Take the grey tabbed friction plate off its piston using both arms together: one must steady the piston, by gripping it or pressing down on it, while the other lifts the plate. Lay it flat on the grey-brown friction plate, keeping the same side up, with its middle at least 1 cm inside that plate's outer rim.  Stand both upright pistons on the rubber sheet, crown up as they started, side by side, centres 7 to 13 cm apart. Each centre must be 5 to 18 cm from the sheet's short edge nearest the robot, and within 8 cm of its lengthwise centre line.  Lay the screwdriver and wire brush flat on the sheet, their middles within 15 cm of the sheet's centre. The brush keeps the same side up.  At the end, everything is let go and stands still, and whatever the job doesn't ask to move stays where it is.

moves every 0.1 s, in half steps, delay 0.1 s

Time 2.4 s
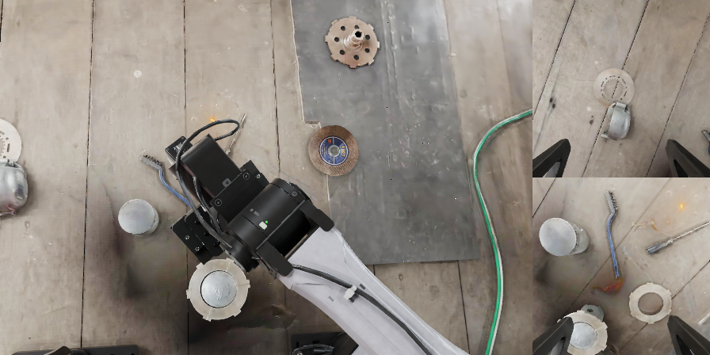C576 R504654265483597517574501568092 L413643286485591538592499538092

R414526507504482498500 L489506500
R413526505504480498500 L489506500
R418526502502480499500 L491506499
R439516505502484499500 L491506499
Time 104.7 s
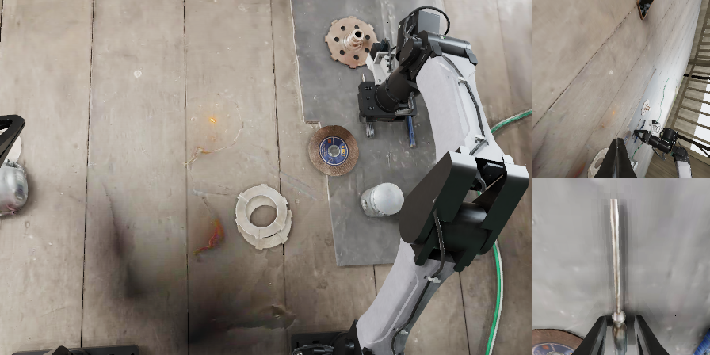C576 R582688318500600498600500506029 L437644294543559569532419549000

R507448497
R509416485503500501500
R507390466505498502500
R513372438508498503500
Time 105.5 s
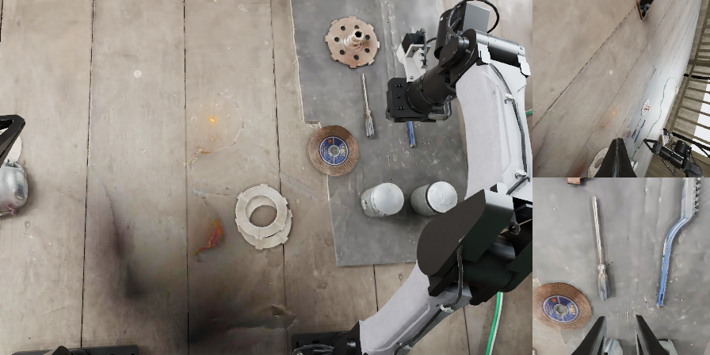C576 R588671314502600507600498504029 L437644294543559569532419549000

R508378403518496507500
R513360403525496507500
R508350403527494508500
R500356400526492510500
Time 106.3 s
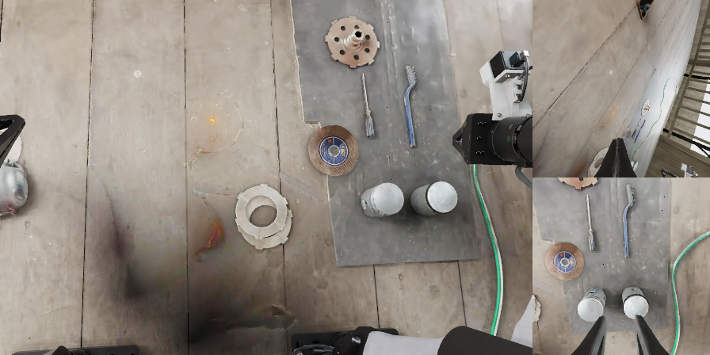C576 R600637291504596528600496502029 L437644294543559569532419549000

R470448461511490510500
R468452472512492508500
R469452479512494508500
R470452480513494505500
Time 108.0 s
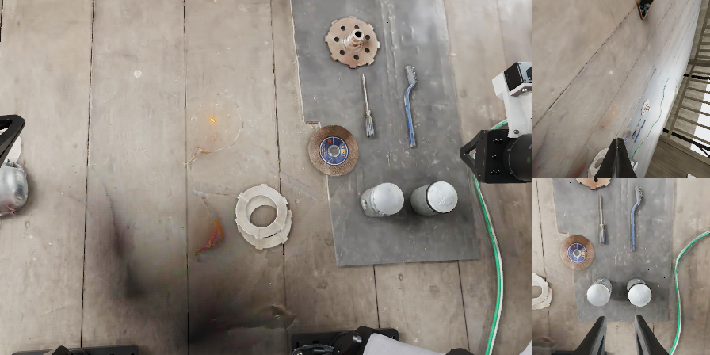C576 R597631286499595532600499505029 L437644294543559569532419549000

R491490495
R491490495
R491490495
R491490495
R491490495
R492492497
R495494498
R496498500
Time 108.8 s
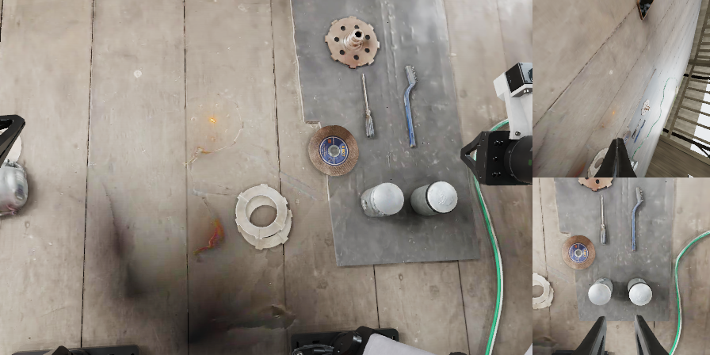C576 R597629285499595533600499505029 L437644294543559569532419549000

hold
hold
R498500501501500502540 L500500500500500500540
R498500501501500502540 L499500498500500500540
R498500501501500502540 L500500500500500500540
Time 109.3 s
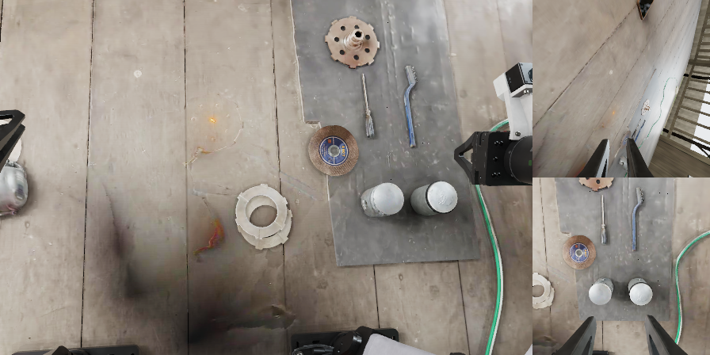C576 R596629285498595533600500506058 L437644294543559569532419549029

R498500501500500500524 L500500500500502500540
R498500501500500500513 L500500500500502500540
L500500500500500500523
L500500500500500500508
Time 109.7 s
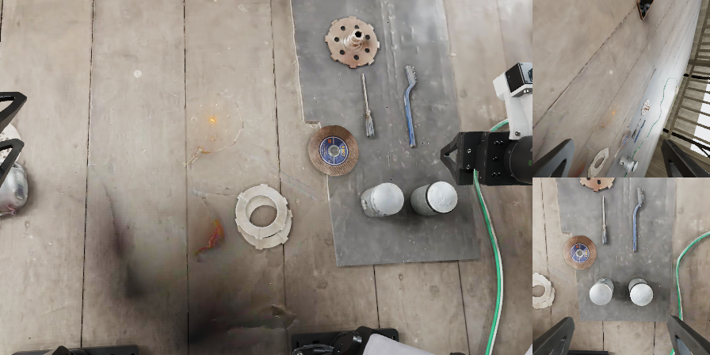C576 R596629285498594533600500506091 L437644294543559569532419549084

hold
hold
hold
hold
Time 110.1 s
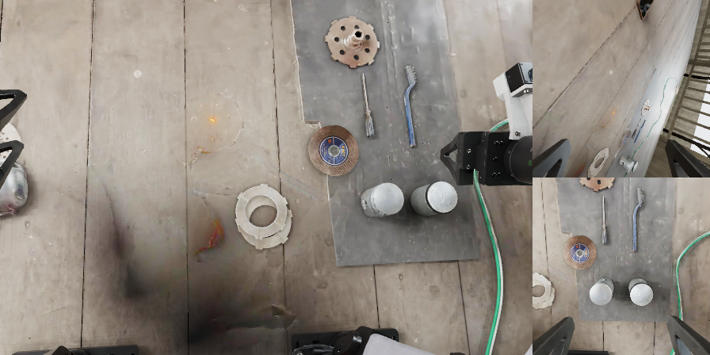C576 R596629285498594533600500506091 L437644294543559569532419549091

hold
hold
hold
hold
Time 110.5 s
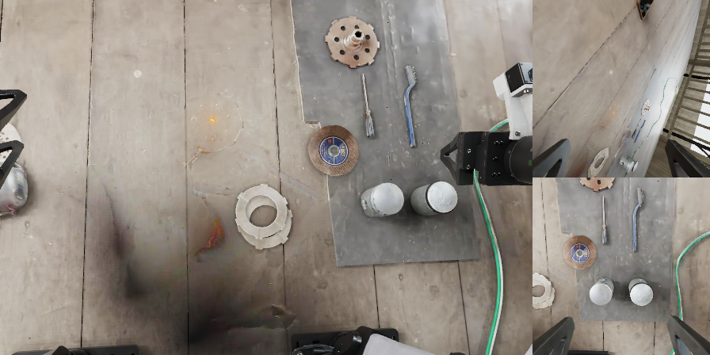C576 R596629285498594533600500506091 L437644294543559569532419549091

hold
hold
hold
hold
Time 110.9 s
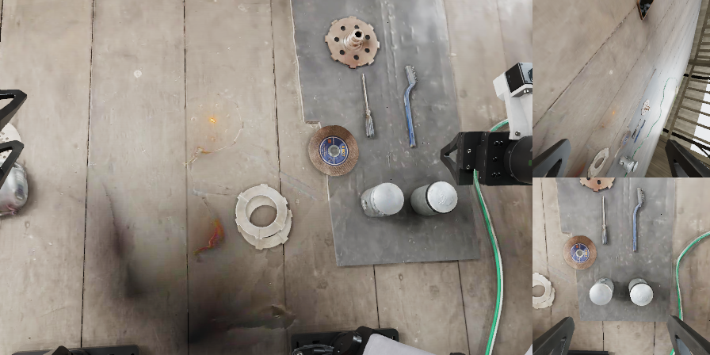C576 R596629285498594533600500506091 L437644294543559569532419549091

hold
hold
hold
hold
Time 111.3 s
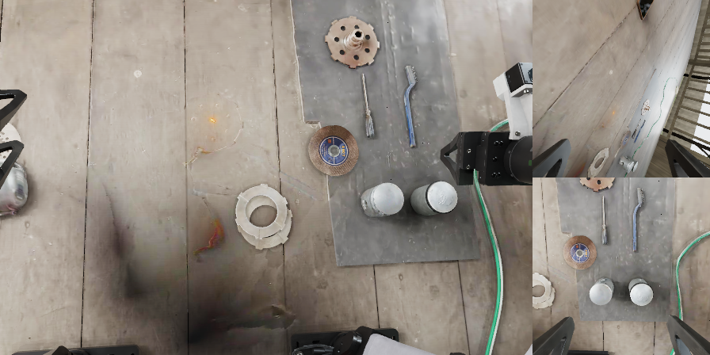C576 R596629285498594533600500506091 L437644294543559569532419549091

done
